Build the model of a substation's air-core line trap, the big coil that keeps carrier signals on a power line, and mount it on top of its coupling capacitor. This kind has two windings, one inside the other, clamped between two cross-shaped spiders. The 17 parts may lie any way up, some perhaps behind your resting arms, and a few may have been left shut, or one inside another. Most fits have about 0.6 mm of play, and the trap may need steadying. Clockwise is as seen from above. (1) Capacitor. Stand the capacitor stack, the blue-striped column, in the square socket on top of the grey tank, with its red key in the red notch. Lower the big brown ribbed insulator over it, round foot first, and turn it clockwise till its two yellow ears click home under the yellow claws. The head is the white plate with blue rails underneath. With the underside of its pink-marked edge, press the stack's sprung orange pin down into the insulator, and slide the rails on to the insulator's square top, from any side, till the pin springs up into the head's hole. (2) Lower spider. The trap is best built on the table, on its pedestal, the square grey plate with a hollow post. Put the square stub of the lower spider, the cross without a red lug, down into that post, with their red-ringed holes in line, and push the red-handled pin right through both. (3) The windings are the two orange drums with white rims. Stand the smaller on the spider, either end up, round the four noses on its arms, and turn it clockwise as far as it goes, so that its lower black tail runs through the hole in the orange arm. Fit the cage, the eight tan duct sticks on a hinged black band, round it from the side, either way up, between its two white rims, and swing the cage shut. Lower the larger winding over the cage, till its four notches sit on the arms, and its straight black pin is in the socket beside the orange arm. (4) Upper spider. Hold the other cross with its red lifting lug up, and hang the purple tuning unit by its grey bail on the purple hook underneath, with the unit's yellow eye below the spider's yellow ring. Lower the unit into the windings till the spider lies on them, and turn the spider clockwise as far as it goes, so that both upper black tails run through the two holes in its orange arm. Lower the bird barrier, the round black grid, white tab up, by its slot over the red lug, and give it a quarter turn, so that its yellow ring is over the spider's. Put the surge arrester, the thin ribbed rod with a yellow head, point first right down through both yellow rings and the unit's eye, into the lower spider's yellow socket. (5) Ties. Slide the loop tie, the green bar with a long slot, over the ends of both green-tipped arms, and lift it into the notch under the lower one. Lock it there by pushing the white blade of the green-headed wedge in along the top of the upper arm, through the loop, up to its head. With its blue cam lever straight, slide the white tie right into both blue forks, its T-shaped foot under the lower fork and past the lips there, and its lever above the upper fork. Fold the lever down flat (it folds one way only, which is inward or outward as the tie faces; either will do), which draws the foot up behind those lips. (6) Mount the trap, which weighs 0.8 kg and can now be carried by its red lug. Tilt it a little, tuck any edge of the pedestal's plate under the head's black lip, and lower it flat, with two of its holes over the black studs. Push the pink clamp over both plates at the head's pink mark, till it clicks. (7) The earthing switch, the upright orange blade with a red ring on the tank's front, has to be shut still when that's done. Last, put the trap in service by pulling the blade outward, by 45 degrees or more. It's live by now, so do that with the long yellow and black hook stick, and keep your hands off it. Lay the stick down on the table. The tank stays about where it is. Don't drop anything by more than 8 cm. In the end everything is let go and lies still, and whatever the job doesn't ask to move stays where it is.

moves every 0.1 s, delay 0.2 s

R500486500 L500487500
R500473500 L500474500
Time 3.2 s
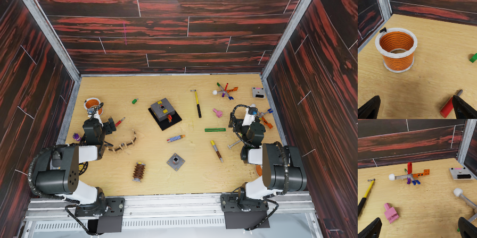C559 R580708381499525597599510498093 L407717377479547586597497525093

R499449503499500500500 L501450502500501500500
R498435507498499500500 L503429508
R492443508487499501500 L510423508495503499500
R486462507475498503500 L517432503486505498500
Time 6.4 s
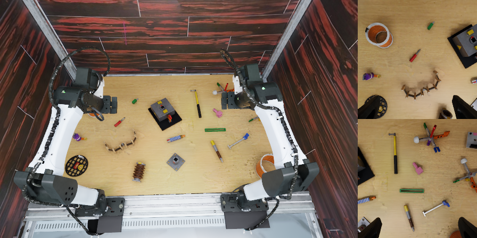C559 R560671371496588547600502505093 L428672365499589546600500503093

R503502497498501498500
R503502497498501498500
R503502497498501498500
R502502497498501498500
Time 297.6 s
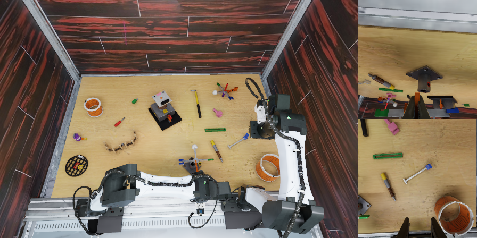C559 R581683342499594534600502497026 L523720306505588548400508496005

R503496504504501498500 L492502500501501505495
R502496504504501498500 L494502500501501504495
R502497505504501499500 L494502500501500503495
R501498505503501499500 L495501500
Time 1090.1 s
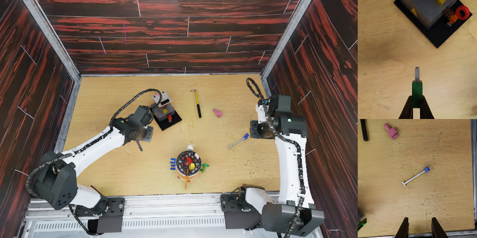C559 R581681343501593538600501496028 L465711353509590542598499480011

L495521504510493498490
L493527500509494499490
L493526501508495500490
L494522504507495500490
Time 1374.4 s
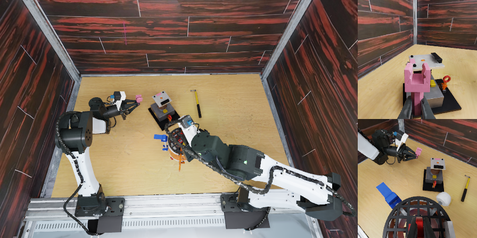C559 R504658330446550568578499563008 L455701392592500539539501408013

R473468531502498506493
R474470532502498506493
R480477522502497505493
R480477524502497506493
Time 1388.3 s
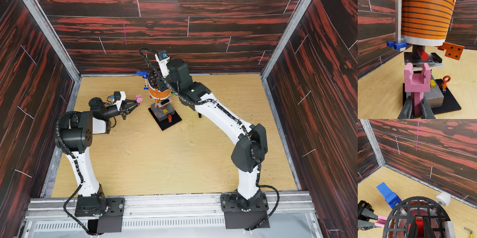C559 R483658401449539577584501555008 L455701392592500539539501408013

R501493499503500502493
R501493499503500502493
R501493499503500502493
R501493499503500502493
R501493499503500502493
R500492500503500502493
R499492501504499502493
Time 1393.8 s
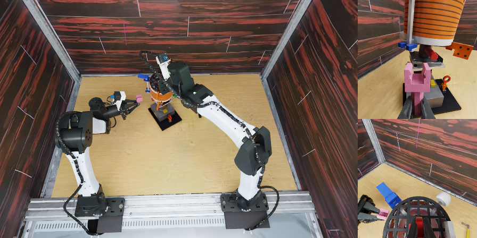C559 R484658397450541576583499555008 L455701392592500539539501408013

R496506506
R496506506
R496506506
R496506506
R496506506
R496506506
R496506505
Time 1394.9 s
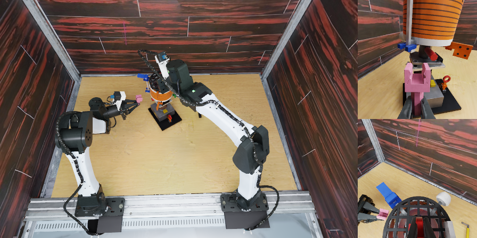C559 R484658398450542576583499555008 L455701392592500539539501408013

R497506502
R496507502498500500493
R498507503
R500508504497500499493
R500509504497500499493
R499509503497500498493
R498510502497499498493
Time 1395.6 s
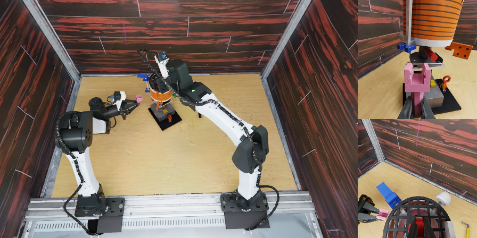C559 R484658398451543575583499555008 L455701392592500539539501408013

R499511502497499498493
R499511502496499498493
R499512502496499498493
R499514502495499497493
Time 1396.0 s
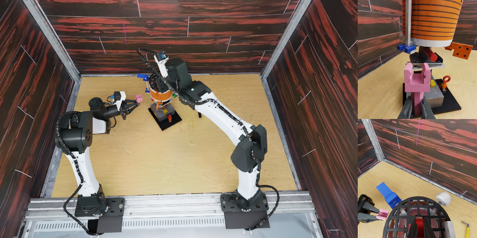C559 R483658398451544575583499555008 L455701392592500539539501408013

R500517502495499497493
R500519502494499496493
R500521501494499496493
R500523501493499496493
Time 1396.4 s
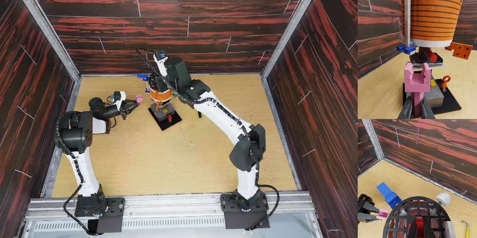C559 R483658399451546574583499555008 L455701392592500539539501408013

R501525500493499495493
R501527500492499495493
R502529499492499494493
R502531499491499494493
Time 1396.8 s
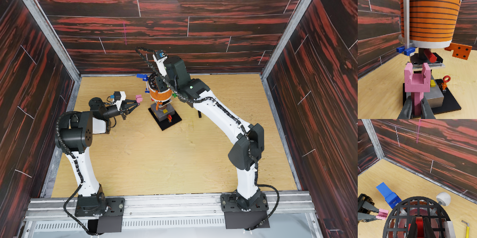C559 R482659399451547574583499556008 L455701392592500539539501408013

R502533499490499493493
R502533499490499494493
R502533498491499494493
R503532497491499494493
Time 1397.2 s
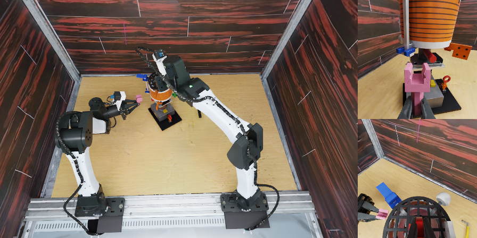C559 R482659400452548573583499556008 L455701392592500539539501408013

R503532497491499494493
R503532497491499494493
R503532497491499494493
R503532497491499494493
R503531497492500494493
R502530497492500494493
R503530497492500494493
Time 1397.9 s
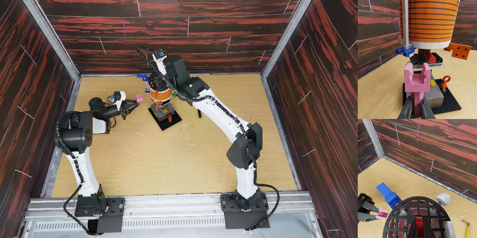C559 R482659400451548573583499556008 L455701392592500539539501408013

R502530497492500494493
R503529496492500494493
R503529496492500494493
R503529496492500494493
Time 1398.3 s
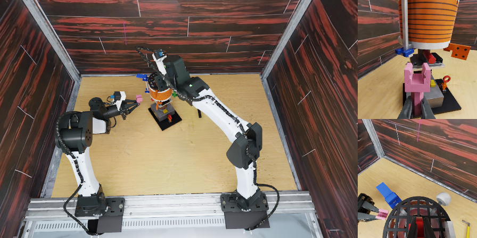C559 R482659400451548573583499556008 L455701392592500539539501408013

R503529496492500494493
R503529496492500494493
R503529496492500494493
R503528496493500494493
R503528496493500494493
R503528496493500494493
R503528496493500494493
R503528496493500494493
R503528496493500495493
R503527496493500495493
R503527496493500495493
R503526496493500495493
R503526496493500495493
R502506499499501499493
R501486503504501503493
R501486503504501503516
R501487503504501503516
R501487503504501503513
R501487503504501503500
R500487502504501503500
R501487503504501503500
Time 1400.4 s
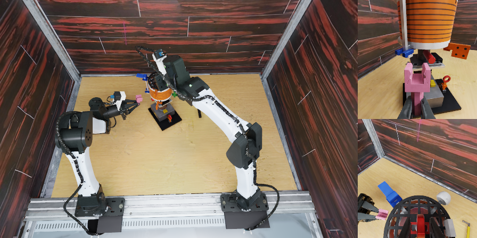C559 R482659400451548573583499556022 L455701392592500539539501408013

R502486498504501503500
R503485494504501502500
R506482488503501502500
R509477484504501502500
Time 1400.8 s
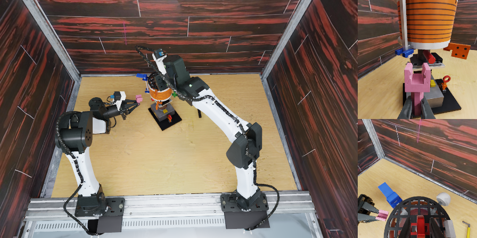C559 R482659400451548573583499556022 L455701392592500539539501408013

R510472485505501503500
R511472485505501503500
R509475487504501503500
R508480488503501502500
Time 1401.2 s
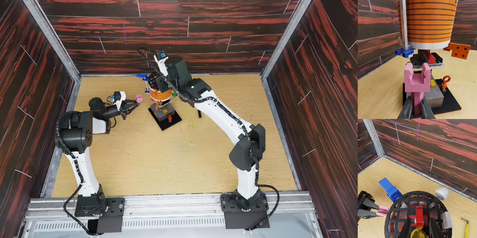C559 R484658398451548573583499556022 L455701392592500539539501408013

R507482489503501502500
R508483488502501502500
R508484487
R507483487502501502500
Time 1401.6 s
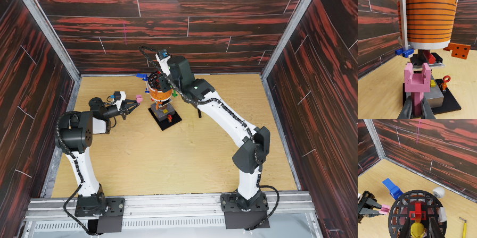C559 R485656396451547573583499556022 L455701392592500539539501408013

R506485489
R505487491
R504490492
R504491492
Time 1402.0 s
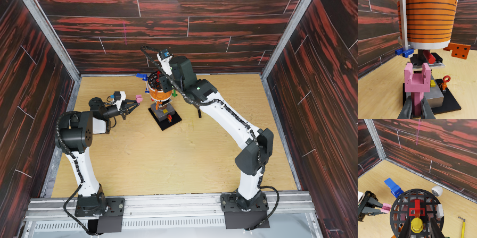C559 R487654395450546574583500556022 L455701392592500539539501408013

R504491493
R504489493
R503488493
R503488493
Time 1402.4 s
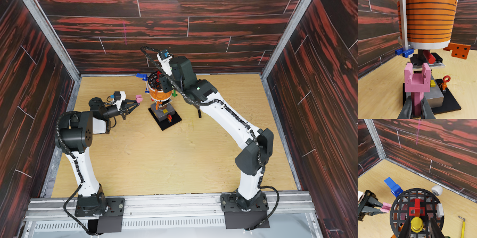C559 R487654394451546574583500556022 L455701392592500539539501408013

R503488493
R504488493
R503488493
R503489493
R502492494
R502493495
R502494495
R502494495
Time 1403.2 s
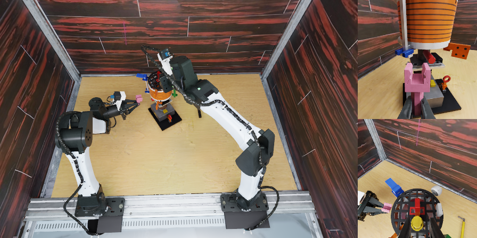C559 R487653394450545574583500556022 L455701392592500539539501408013

R503494495
R502494495
R502494495
R502493495
R502493495
R502493495
R502493495
R502493495
R502493495
R502494496
R502496498
hold
R500503501
R500503501
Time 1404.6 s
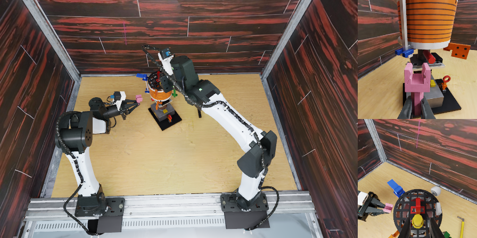C559 R488650393450544575583500555022 L455701392592500539539501408013

R500503501
R509493502500501499517 L491498509503500501490
R517482503500502500517 L483497517505500502490
R530479506498504499510 L480497520510500503490
R540476510498506500500 L478501518512500505490
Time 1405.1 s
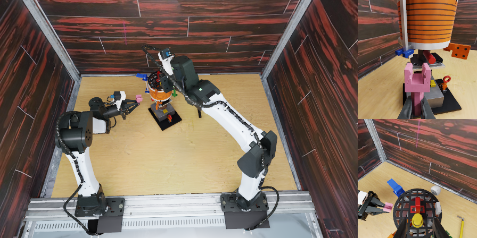C559 R488651392451545574583500555034 L455701393592500539539502408013

R547482511497507500500 L482504512513501506490
R545497510494507499500 L486504509514502507490
R541506509492506499500 L488503508515502507490
R538511509492505499500 L488505507515501507490
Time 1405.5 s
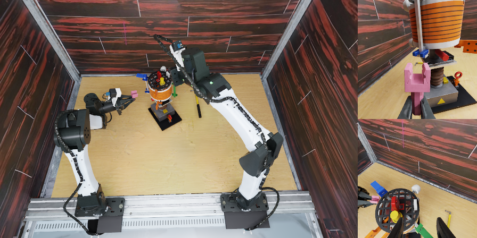C559 R501646397458547578588500547040 L449699399592499539539515409013

R527508506494503500500 L491506505511501505490
R524513506493503500500 L492506505511501505490
R523521505492504500500 L492505506512501505490
R527530506489505500500 L491504508514501506490
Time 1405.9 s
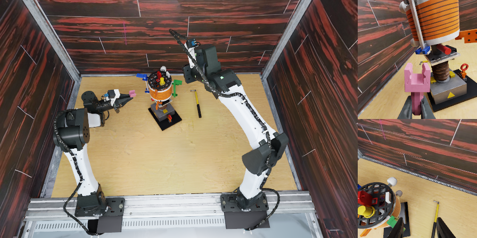C559 R513649400466554577592500540040 L446699400592500538537529412013

R522528505490505500500 L492505507511500505490
R518531504490505500500 L493505507512500505490
R514537503490505500500 L494506507512501505490
R516547503487505499500 L493506508513501505490
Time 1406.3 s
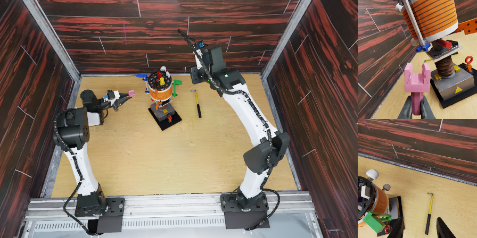C559 R521656402472560575594502533040 L445699402593500538534543416013

R515537505490505500500 L493505507511500504490
R512537505491505500500 L495505507511500505490
R509545504489505499500 L498504508513501505490
R510554503487505499500 L499503510515501506490
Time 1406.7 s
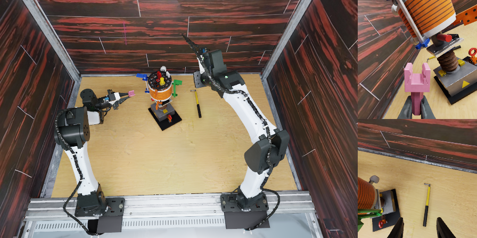C559 R526665402477567570596504528040 L444700403593500537531554422013

R509544505490505499500 L499505508511501504490
R509547505490505498500 L500506508510501504490
R507549505491505498500 L502506510511501505490
R507556504490506497500 L503505512514500506490
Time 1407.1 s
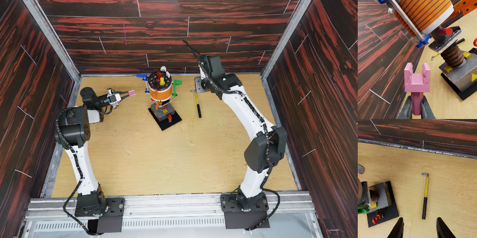C559 R528676401481574564597505523040 L444700405593499536528566430013

R506547505492505498500 L502505510510500504490
R506546506492505498500 L504507510510500504490
R506547506493505498500 L506508513510500504490
R507553505492506497500 L508506515513500505490
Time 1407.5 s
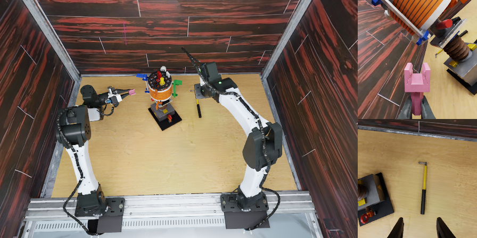C559 R530689399485580558598505519040 L444699408593500536524576439013

R507546504493505497500 L506505513509500504490
R506547505493504497500 L507505514510499504490
R505547506494504497500 L508506516511499505490
R505552507494504497500 L510507518512499505490
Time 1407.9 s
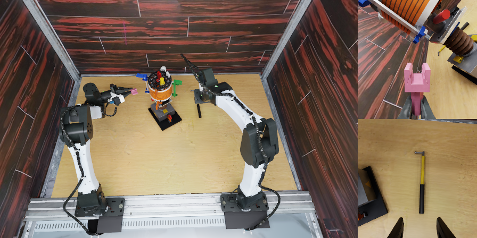C559 R531700399490584553599503514040 L446700411594499534519584449013

R505558509494504497500 L516507521515499506490
R504558511495503498500 L520507523518498507490
R503548514497502499500 L526506524520498507490
R503538515 L529506523521498508490
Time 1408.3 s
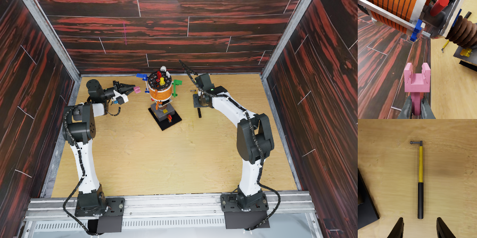C559 R532712400493587549599502511040 L450699415595499532513592464013

R503525512 L529506520519498507490
R503517508 L527507517517497507490
R503513505 L524508512514497506490
R503513504 L522508509512497505490
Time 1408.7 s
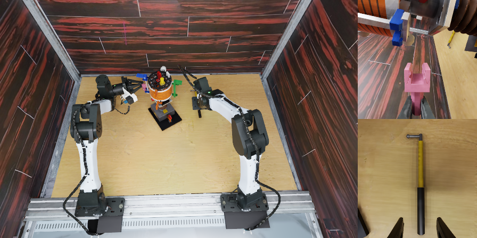C559 R532720402494587548599502510040 L459699421595499531505599486013

R503514503 L519507505509497504490
R504514503 L516507502506497503490
R504514502 L510506502503497502490
R504514502 L507506499501497501490
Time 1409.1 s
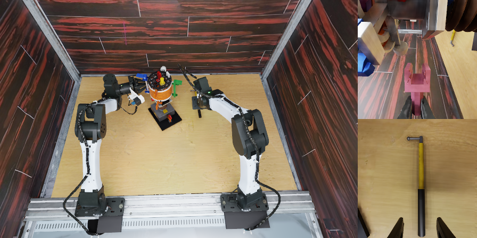C559 R531720403493587549599502510040 L467699422595500531500600499013

R504514502 L505506496
R504515502 L505505494
R504514502 L505499495
R504514502 L505493495
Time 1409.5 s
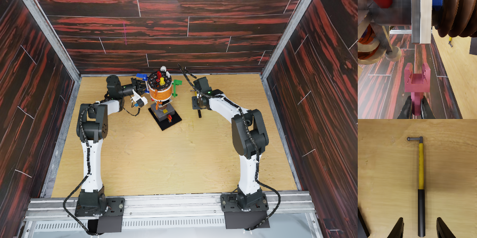C559 R531720403493587549599502510040 L469702421595501532499600500013

R504515502497501499500 L505489495503498500490
R504514502497501499500 L505487494503498500490
R504515502497501499500 L503483496504499500490
R504514502 L502479498505499500490
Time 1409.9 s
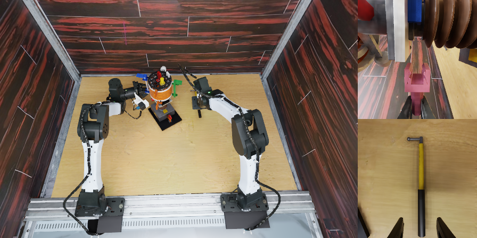C559 R531720403493587549599502510040 L471706419595502532499600497013

R504514502497500499500 L501478500505499500490
R504515502497500499500 L500479500504499499490
R504515502497500499500 L500480500504499499490
R504514502 L500481500504499499490
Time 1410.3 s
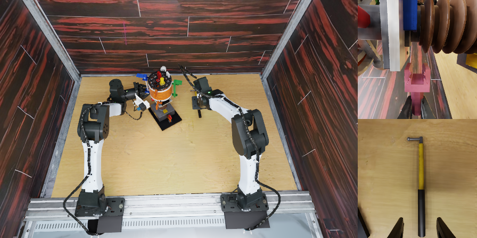C559 R531720403493587549599502510040 L472706418595502532498600498013

R504514502497500499500 L500482500503499499490
R504515502497500499500 L500482500
R504515502497500499500 L500483500
R504514502497500499500 L500483500
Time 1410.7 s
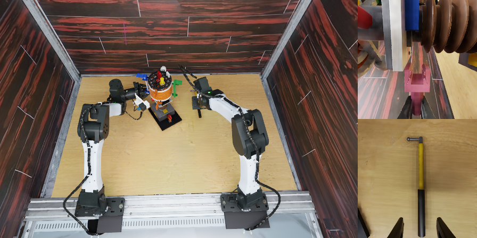C559 R531720403493587549599502510040 L472705418595502532498600500013

R504514502497500499500 L500483500
R504515502497500499500 L500483500
R503515502497500499500 L500483500
R503514502497500499500 L500484500
R503514502497500499500 L500488500
R503515502497500499500 L500495500
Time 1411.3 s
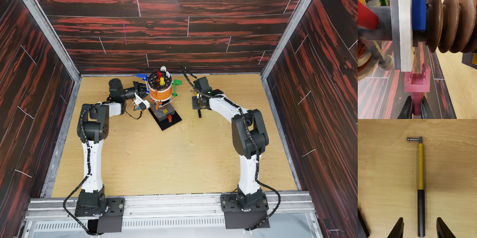C559 R531720403493587549599502510040 L472703418595501532499600501013

R503514502497500499500
R503515502497500499500 L501505500
R503515502497500499500 L501504500
R504514502497500499500 L501503500
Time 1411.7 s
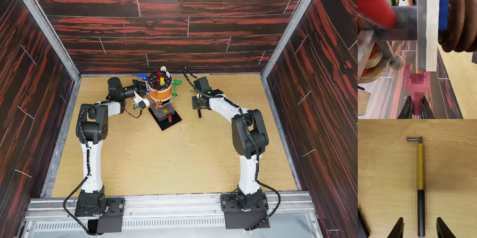C559 R531720403493587549599502510040 L472700418595500533499600502013

R504515502497500499500 L500503500
R503514502497500499500 L500503500
R504515502497500499500 L500503500
R503515502497500499500 L500503500
R503515502497500499500 L500503500
R503515502497500499500 L500504500
R503514502 L500504499
R503514502497500499500 L500504498
R503512502 L501504498
R502508502 L501502498
R502507502 L501501499
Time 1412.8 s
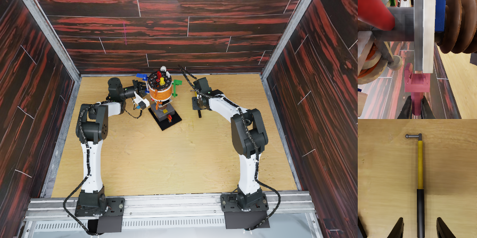C559 R532722403494587548600502510040 L472701418594500533499600501013

R502507502
R502507502
R502507502
R502507502
R502506502
R500504502
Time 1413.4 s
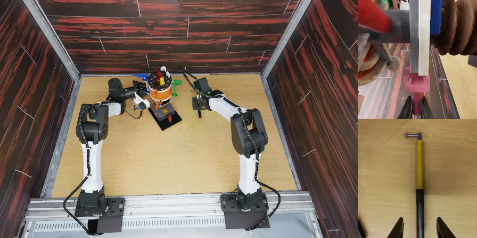C559 R532722403494588548600501509040 L472701417594500533499600501013

R499500502
R498498501
R498498501
hold
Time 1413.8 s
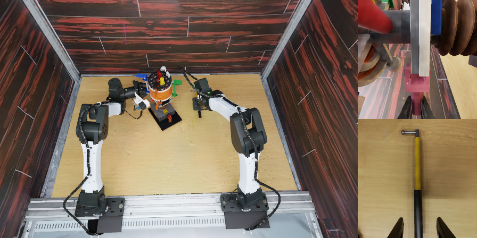C559 R533724404495588547600501509040 L472701417595500533499600501013

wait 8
L500502501
L500502501
L500502501
L500502501
hold
L500502501
hold
hold
hold
hold
hold
hold
L500501500
L501501499
L501501498
L502501497
L502501496
L502501495
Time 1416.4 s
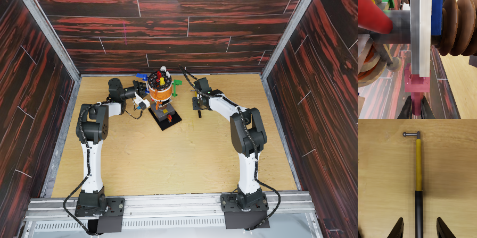C559 R532724404494588547600501510040 L472701417594500533499600502013

L502501495
L501501494
L501500495
L500499495
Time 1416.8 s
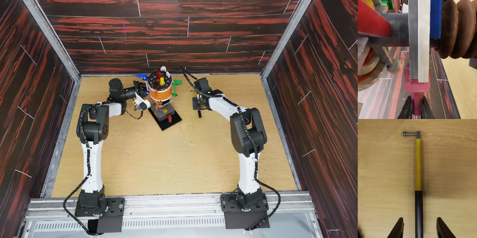C559 R532724404494588547600501510040 L473701417595500533499600502013

L500498496
L500498496
L500497496
L500497496
L500497496
L500498496
L500497496
L500497496
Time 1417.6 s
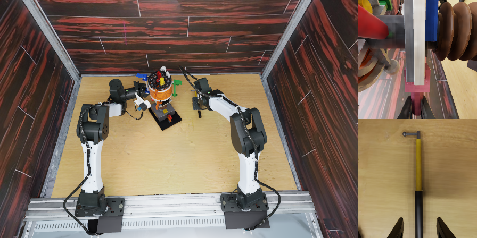C559 R532724404494588547600501510040 L473702417594500533499600501013

L500497496
L500497496
L500496496
L500496496
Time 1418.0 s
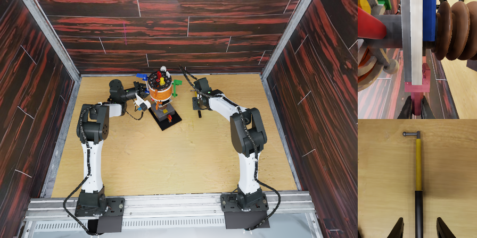C559 R532724404494588547600501510040 L473702417594500534499600502013

L500496496
L500496496
L500496496
L500496496
L501496497
L501494497
L501494497
L501494497
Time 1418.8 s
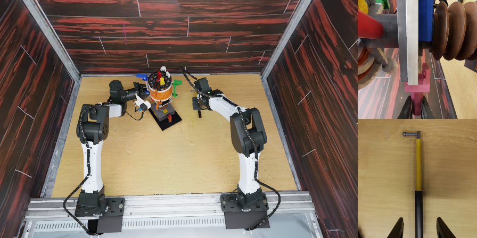C559 R532724404494588547600501510040 L473703417594501535499600501013

L501494497
L501494497
L501494497
L500495498
L500496500
L497498502500501500490
L495500504
L495500505500499500490
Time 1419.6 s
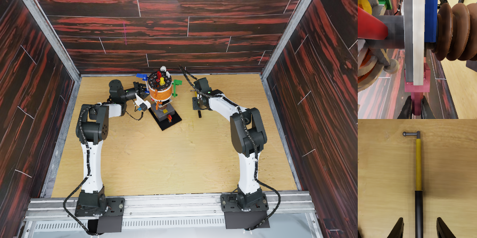C559 R532724404494588547600501510040 L473702416594501534499600501013

L496501506
L495502507
L495501507
L495499506500500500490
L495499506
L495498506500500500490
